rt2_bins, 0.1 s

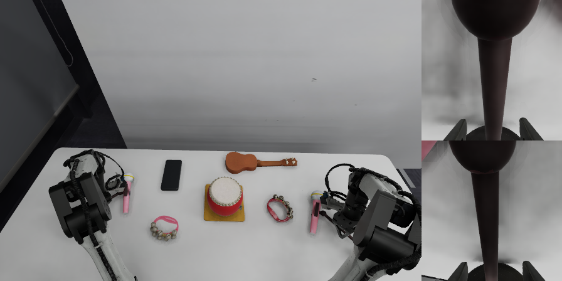R 246 -432 48, -31 -10 -95, 50 -86 -7, 51. L 317 495 37, -25 21 -94, -67 -75 1, 51. Camera -50 38 840, 67 2 -74, 3 -100 0

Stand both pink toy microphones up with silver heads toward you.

0 128 128 128 128 128 128 119 128 128 127 128 128 128 118
